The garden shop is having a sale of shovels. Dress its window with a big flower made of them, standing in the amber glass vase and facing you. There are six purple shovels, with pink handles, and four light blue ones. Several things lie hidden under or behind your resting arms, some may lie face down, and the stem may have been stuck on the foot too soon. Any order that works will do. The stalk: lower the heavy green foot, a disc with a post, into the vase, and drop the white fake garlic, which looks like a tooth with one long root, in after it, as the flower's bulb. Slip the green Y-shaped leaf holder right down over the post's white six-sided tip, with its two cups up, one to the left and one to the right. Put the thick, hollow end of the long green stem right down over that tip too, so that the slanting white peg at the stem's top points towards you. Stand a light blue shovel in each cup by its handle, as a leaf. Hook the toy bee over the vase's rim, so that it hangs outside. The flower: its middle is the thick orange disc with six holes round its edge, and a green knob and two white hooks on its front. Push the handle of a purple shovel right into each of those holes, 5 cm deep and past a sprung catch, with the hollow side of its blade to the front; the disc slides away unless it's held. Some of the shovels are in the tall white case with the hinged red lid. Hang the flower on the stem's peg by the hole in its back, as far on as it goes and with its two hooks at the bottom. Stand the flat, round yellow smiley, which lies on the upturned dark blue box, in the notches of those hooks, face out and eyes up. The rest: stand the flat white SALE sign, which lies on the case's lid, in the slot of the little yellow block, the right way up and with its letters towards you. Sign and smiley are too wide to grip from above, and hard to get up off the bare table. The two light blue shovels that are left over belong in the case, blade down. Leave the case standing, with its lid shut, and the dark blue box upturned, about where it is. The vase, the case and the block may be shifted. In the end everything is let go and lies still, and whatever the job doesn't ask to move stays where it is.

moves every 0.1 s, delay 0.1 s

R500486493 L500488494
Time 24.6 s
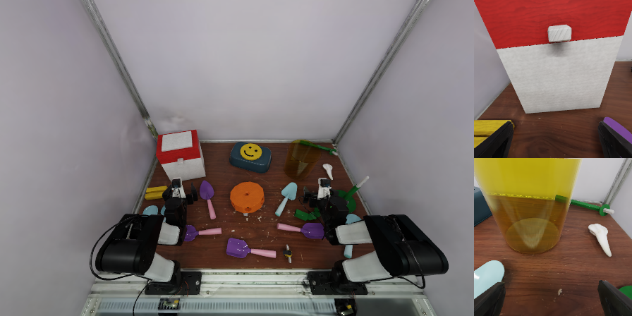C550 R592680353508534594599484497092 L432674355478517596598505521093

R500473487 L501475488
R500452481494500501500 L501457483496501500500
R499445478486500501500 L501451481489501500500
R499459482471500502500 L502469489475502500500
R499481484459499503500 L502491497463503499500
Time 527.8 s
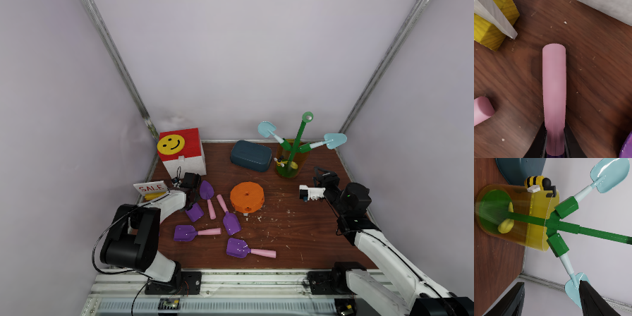C550 R582650351481520596476404515053 L434697343467588535575501566018

L499501502501500500522
L499500502501500500522
L500500502501501500518
hold
hold
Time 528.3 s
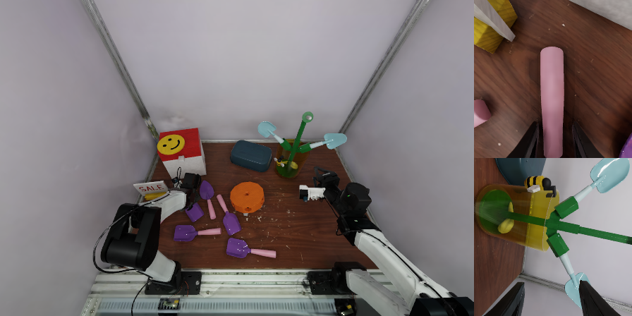C550 R582650351481520596476404515053 L434698344467587537575500566038

L500499498
L504488493
L509476488
L518463482499502501528
L526453480500503502528
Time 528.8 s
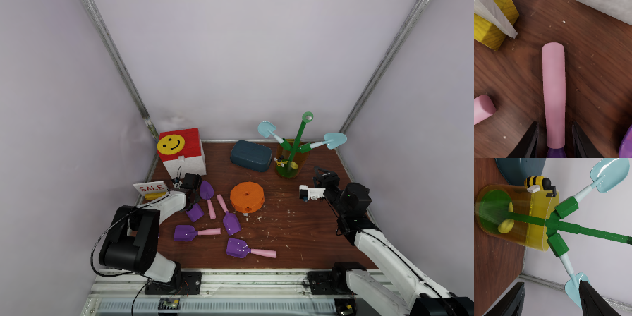C550 R582650351481520596476404515053 L436696342467587536576502565045

L539450477498509507515
L547452471496514511500
L550455465495520517500
L545456462496522520500
L537457465498523523500
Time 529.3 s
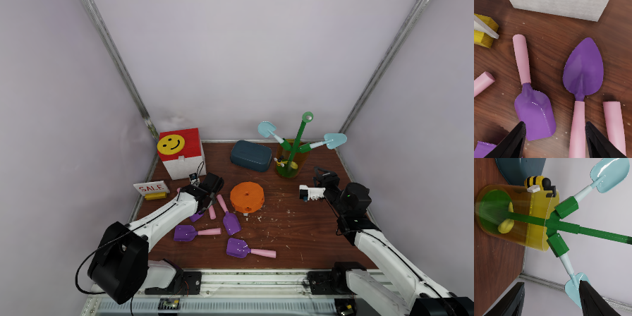C550 R582650351481520596476404515053 L455680336469585543588508547066

L532458470501523524500
L529462477504524525500
L529468481505525526500
L531475486506525528500
L534479490507526528500
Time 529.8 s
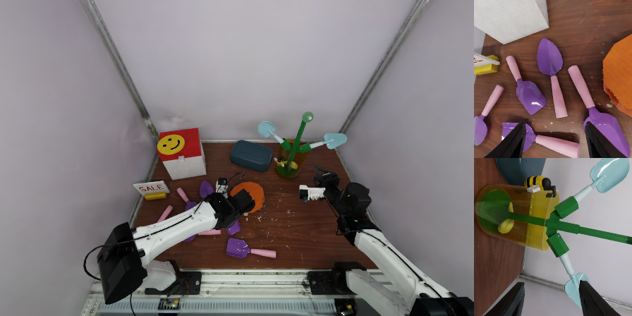C550 R582650351481520596476404515053 L476665325467574559593535509066

L538483494508526528500
L540486496509527528500
L544492497510526528500
L548496498511527529500
L552504499512526528500
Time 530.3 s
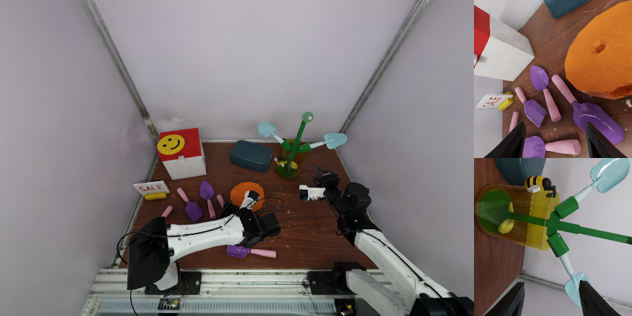C550 R582650351481520596476404515053 L495664322469557576574565481066

L554509499513525528500
L554517499513523528500
L554523498514522529500
L545522499513518525500
L536519499512515521500
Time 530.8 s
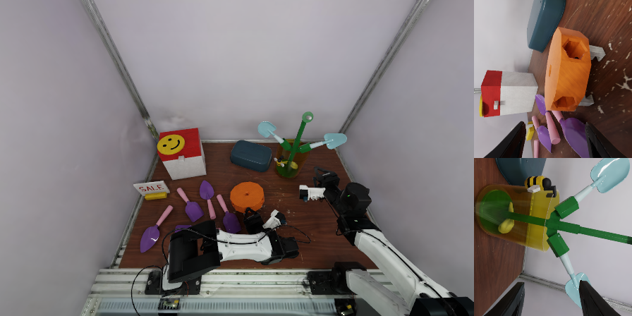C550 R582650351481520596476404515053 L515674320478537590535589471066

L524506501509509512500
L516496502506505505500
L510492502504502501500
L507492501503501500500
L506493501
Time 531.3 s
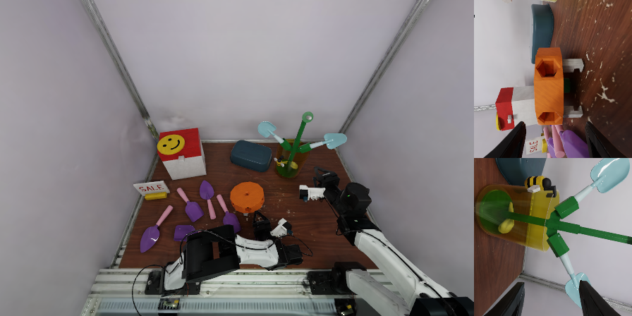C550 R582650351481520596476404515053 L521679320483528594518595475066

L505494500
L504496500
L502499499
L500501499
L499501499
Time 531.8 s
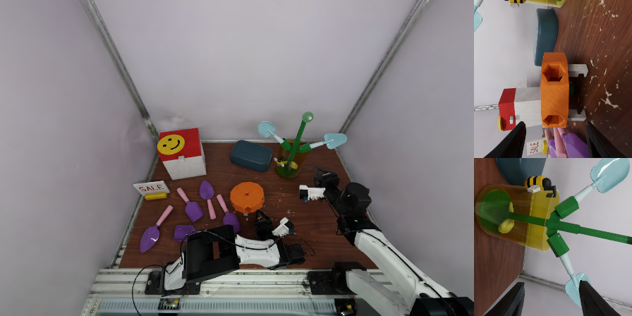C550 R582650351481520596476404515053 L523677320484527595519595477066

hold
hold
hold
hold
hold
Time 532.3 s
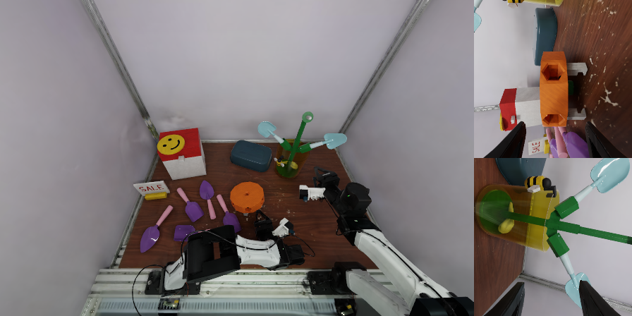C550 R582650351481520596476404515054 L523677320483526595518596476066

L498503509
L496505519
L494507527
L493504530500501499500
L498498528501501497500
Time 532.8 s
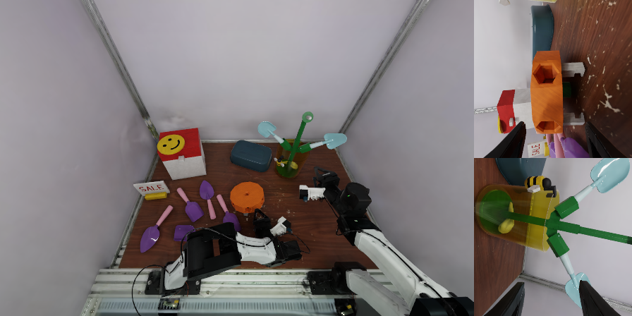C550 R582650351481520596476404515054 L521681324482526595515596476066

L503493523501502495500
L506491517501502494500
L504492514500502494500
L502493513500502495500
L501494513499502495500
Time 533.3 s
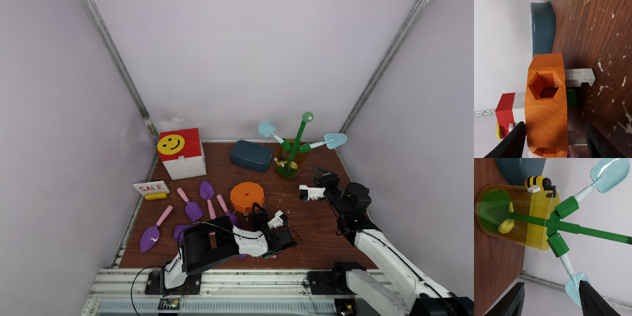C550 R582650351481520596476404515054 L520682331483525595514596478066

L500495513499502495500
L501495513499502495500
L501495511499502495500
L502494509498502495500
L502495506498502495500
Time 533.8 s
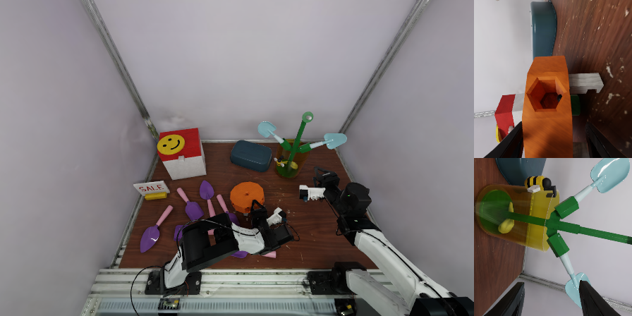C550 R582650351481520596476404515054 L520683334483524596513597478066

L501495504498501495500
L501495503499501495500
L501495503499501495500
L501495503499501495500
L500495503499501495500
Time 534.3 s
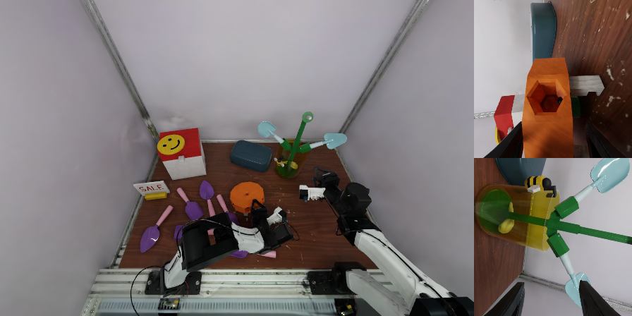C550 R582650351481520596476404515054 L520683335483525595514596478066

L500495503499501496500
L501497501
hold
hold
hold
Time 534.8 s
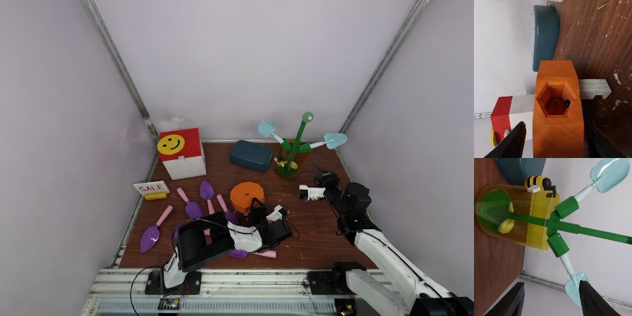C550 R582650351481520596476404515054 L520681336485526595518595477066

L499501500500500501460
L499501500500500501460
L500501500500500501460
L499501500500500500460
L499501500500500500460
